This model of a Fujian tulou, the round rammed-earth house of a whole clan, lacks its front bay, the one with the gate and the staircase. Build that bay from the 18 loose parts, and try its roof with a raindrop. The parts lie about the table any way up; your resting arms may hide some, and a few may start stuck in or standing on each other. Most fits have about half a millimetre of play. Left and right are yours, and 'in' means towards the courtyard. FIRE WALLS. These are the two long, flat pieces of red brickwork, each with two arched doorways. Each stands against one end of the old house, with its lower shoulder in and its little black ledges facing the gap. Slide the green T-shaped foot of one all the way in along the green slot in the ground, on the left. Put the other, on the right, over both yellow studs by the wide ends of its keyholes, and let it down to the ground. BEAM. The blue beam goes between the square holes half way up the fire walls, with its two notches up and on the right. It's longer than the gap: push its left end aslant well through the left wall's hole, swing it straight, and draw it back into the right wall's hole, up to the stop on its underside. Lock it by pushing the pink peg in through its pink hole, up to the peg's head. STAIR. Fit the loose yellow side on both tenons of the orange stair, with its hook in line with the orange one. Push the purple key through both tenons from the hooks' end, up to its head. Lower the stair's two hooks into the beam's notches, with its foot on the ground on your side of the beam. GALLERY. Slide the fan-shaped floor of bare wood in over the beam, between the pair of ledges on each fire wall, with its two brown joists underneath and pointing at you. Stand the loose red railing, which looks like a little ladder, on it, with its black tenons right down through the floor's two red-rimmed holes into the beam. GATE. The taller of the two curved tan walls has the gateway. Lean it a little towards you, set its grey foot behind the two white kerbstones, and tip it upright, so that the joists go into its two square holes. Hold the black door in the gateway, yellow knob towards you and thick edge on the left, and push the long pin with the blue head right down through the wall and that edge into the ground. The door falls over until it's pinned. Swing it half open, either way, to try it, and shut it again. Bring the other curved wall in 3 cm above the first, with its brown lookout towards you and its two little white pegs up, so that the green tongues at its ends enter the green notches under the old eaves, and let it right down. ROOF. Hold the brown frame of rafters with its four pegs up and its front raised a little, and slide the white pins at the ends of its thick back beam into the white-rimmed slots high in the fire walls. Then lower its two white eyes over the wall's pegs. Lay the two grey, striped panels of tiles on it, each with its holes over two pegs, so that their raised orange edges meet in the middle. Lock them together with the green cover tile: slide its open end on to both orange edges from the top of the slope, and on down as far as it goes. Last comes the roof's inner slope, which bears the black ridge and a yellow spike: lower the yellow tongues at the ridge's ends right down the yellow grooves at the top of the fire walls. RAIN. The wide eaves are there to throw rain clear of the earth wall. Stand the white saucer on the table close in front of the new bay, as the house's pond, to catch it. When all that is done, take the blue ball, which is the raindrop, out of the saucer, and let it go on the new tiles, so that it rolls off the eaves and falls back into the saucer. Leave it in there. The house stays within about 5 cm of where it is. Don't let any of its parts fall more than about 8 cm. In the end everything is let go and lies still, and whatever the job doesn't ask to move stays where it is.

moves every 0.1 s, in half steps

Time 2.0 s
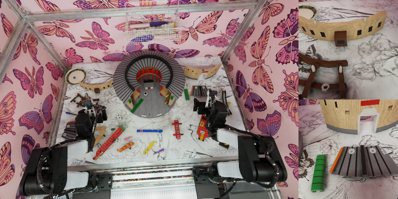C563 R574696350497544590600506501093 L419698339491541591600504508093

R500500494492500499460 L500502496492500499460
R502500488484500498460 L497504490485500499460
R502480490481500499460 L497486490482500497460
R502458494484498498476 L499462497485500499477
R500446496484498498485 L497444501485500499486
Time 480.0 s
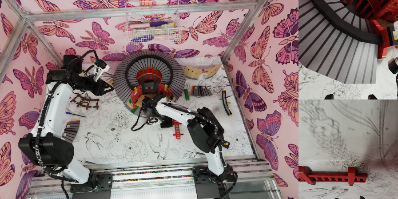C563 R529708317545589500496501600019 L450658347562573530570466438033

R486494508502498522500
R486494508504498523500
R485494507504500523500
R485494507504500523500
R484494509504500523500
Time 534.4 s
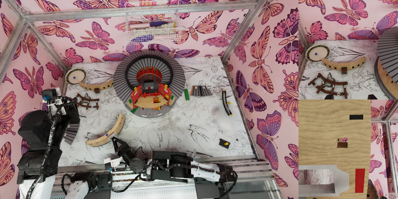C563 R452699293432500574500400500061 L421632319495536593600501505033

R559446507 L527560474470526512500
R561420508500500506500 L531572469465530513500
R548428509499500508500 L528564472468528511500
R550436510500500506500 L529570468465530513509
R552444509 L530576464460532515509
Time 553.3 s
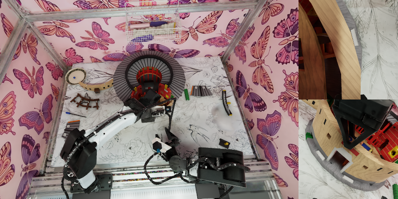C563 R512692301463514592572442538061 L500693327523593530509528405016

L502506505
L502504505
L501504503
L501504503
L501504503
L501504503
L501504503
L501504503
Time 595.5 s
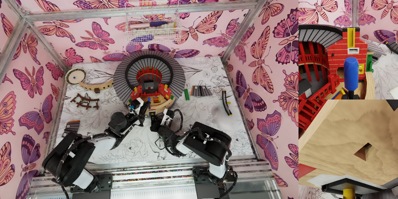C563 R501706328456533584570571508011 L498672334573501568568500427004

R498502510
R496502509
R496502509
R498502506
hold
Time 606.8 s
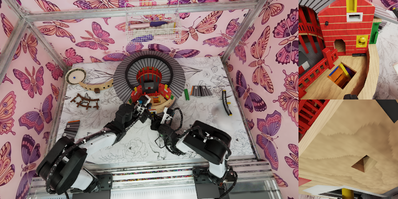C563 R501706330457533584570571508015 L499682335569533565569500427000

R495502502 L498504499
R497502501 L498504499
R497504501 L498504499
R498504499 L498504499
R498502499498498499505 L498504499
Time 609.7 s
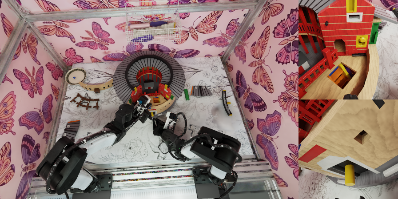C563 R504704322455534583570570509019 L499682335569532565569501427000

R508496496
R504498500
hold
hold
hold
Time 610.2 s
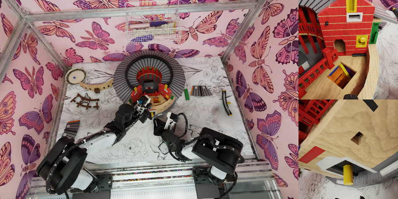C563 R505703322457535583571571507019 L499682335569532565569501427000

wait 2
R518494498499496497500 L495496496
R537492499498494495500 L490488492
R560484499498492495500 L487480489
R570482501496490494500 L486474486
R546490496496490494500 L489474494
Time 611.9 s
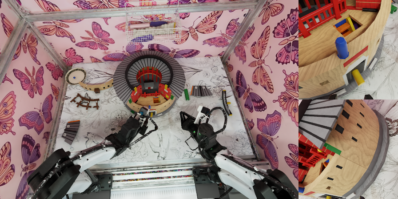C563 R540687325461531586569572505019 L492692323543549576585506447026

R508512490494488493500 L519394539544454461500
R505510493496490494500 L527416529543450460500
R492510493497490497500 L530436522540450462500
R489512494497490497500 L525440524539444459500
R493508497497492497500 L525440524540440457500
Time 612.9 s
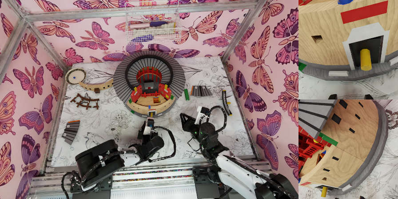C563 R540689323457535583571570507019 L494707319499537593598517495027

R501494503 L539442521527474461500
R501496503 L544444521525478462500
R501496503 L553448518525482462500
R501496503 L554448516523484462500
R501496503 L549448516522486463500
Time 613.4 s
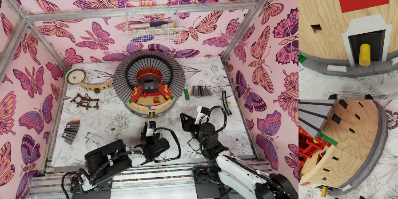C563 R540689323457535583571570507019 L495709318491534594599517504027

R501496503 L549448518522486463500
R501496503 L549450518522486463500
R499496502 L551452517522486463500
R499496502 L549450518522486463500
L547446518520490463500
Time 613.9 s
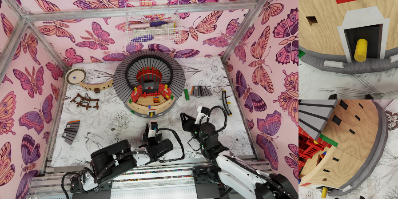C563 R540689324457535583571570507019 L497711318486532594598516509027

L542444518520492463500
L542442520520494465500
L545442521520494465500
L546442519520494465500
L542446518519496467500
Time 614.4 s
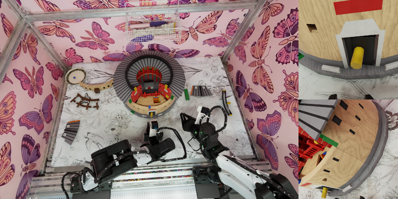C563 R540689324457535583571570507019 L499708319485530594599511512027

L529460513514498473500
L518472509512498479500
L514478507508498484500
L511484506505500487500
L509490504503500493500
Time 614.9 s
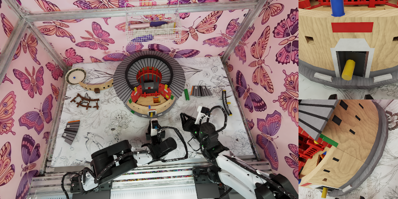C563 R540689324457535583571570507019 L501705320486526596599501514027

L506494502
L504496501
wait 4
L498500510
L499502521500502500500
L498504529
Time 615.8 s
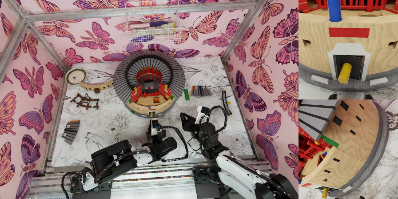C563 R540689324457534583571570508019 L502704321487525596599499514027

L495508537
L494514528
L495520524
L499526521496504505500
L497528520496504505500
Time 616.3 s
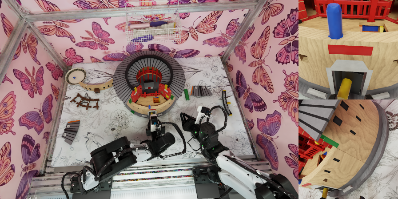C563 R540689324457534583571570508019 L502703326487524596599497514027

L496528522496502505500
L497526520496504505500
L498524516496504505500
L499524515496504505500
L499524515496504505500
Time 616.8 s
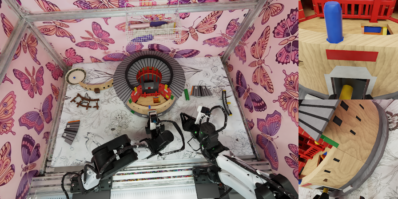C563 R540689324457534583571570508019 L501703328487524596599497514027

L497524514496502505500
L497524514496502505500
L498524512496502505500
L499524508494504504500
L498524506494504504500
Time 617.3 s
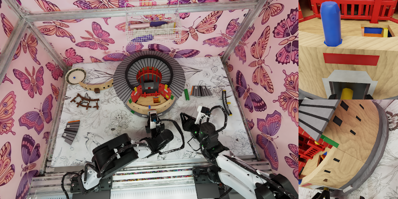C563 R540689324457534583571570508019 L501704329487524596599497514027

L498522506496502505500
L496522505496502505500
L496520505496502505500
L499512504497502503473
L500504500499502502473
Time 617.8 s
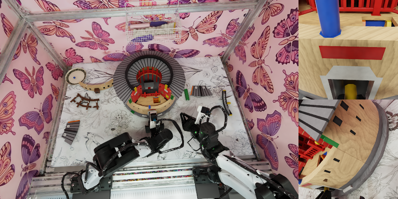C563 R540689324457534583571570508019 L501706330487526596599499513011

L501502498500500500490
L501502498500500500490
L501502498500500500490
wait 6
L506496500501508498490
L515492501503516497490
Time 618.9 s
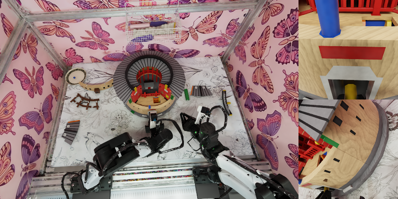C563 R540689324457534583571570508019 L501706330488525596599500513011

L515490501504526495490
L517486500504532495490
L518486498502538494490
L518486498501544496490
L517486496501548498490
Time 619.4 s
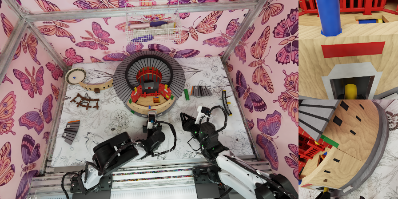C563 R540689324457534583571570508019 L500706329502523597600499498011

L517486494501550498490
L517488494501550498490
L517488494500550500490
L518488492500550500490
L516490491500550500490
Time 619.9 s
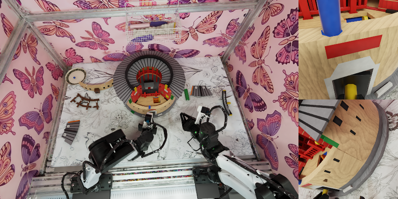C563 R540689324457534583571570508019 L499706329525523594597499475011

L516490491500550500490
L517492489500550500490
L515492489499548502490
L515494489499548502490
L513496488499548502490
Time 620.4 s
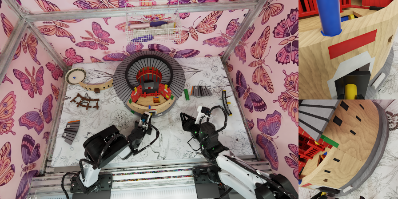C563 R540689324457534583571570508019 L498706329545523586589500454011

L514496486499546502490
L513498488499546504490
L511498487499544504490
L508500490499540504490
L505500493499534504490
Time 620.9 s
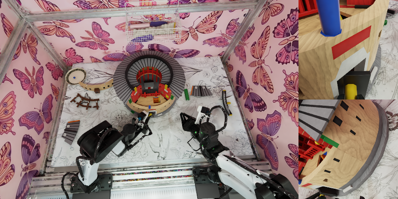C563 R540689324457534583571570508019 L497706328562523575577499436011

L505500493499526504490
L504500495499522504490
L501500498499520504490
L500498500499520504490
L500500500499518504490
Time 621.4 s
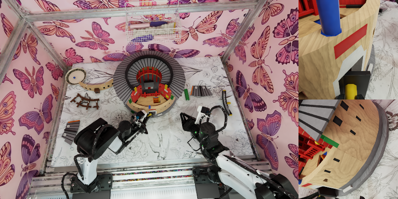C563 R540689324457534583571570508019 L496706328571523567569499427011

L502500501499514504490
L503500499497508503490
L502498501497504503490
hold
hold
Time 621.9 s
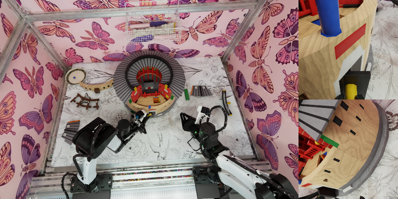C563 R540689324457534583571570508019 L496706328573524564566500425011

hold
hold
hold
hold
hold
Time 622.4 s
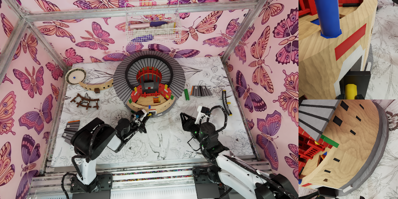C563 R540689324457534583571570508019 L496706329573525563566499425011

hold
L499500504500490500490
L495502509500480500490
L492502510500470500490
L491502512500462500490
L491502512500458500490
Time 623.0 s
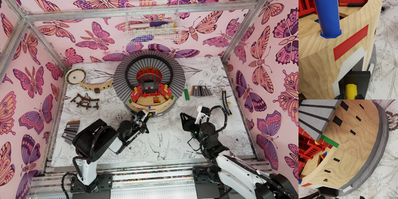C563 R540689324457534583571570508019 L497706329567525570572500431011

L491502512498458499490
L490504509498458499490
L488504510498458499490
L488506510498458499490
L488508508498458499490
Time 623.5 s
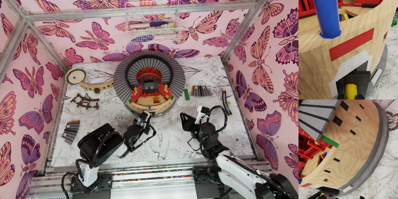C563 R540689324457534583571570508019 L498706329550526582585500448012

L486508508498458499490
L486508508498456499490
L485510507500456500490
L485510507500456500490
L483510506500456500490
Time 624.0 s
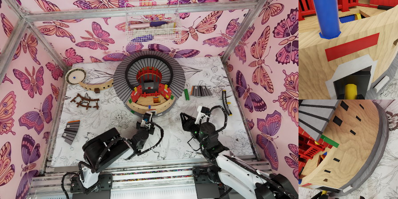C563 R540689324457534583571570508019 L499706329531527591595501468012

L483512504500456500490
L483512504500456500490
L484512503500458500490
L486512503500460500490
L490510503500462500490
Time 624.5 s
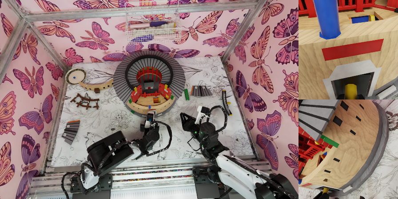C563 R540689324457534583571570508019 L500706329510527596599501489011

L495508502503466499490
L499504504503470497490
L497504503503480497490
L497504501503484497490
L499502502503484497490
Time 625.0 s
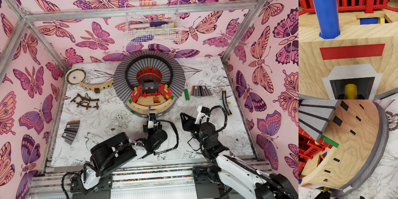C563 R540689324457534583571570508019 L500706330496527596600501503011

L501502503504486495490
L503502503504488495490
L501502503504492495490
L502502501504494495490
L502502501504496495490
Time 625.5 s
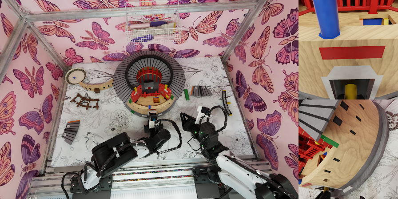C563 R540689324457534583571570508019 L500706330491527596600502508011

L502502501504496495490
L502502501504498495490
hold
hold
hold
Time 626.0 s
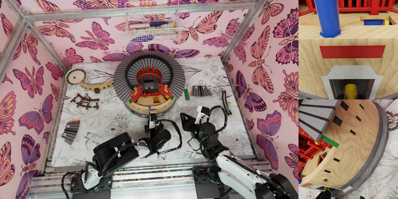C563 R540689324457534583571570508019 L500706330490525596599500510011

hold
hold
hold
L500500500500500500514
hold
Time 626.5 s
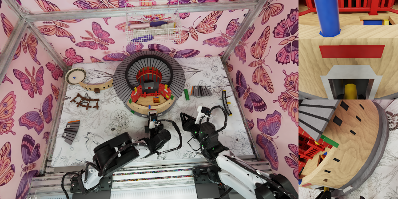C563 R540689324457534583571570508019 L501706330491525596600499509018

hold
L494500500499498502490
L492502499499498504490
L492502499499498504494
L494502498
